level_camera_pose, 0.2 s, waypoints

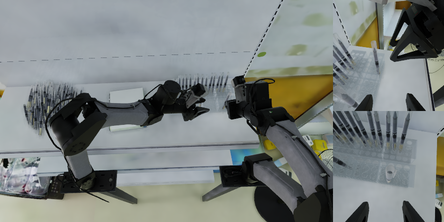R 246 703 393, -14 77 62, 98 0 21, 45. L 131 685 380, 91 36 20, 23 -3 -97, 43. Camera 831, -2 89 46, 100 2 0
R562676348486577562598500521045 L533671345591536520523497403043

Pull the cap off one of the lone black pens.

R562676348486577562598500521044 L535668345593532521522499402042
